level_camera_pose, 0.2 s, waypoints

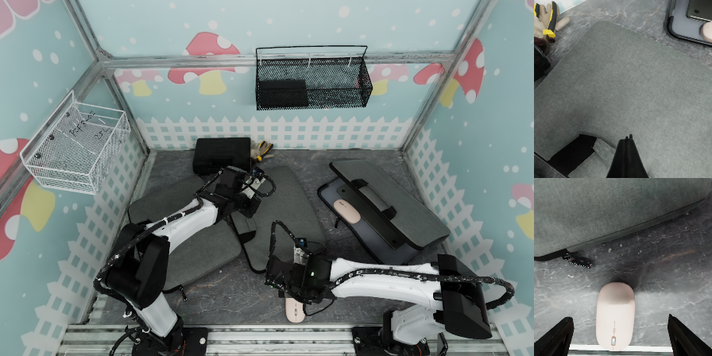R 92 794 259, -2 93 36, 100 1 3, 81. L -40 766 519, 44 73 53, 77 0 -64, 0. Camera 886, 0 78 63, 100 0 0
R523699315498593536600501503081 L490692380544573553577500436000

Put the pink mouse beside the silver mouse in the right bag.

R522700311503594534600498498083
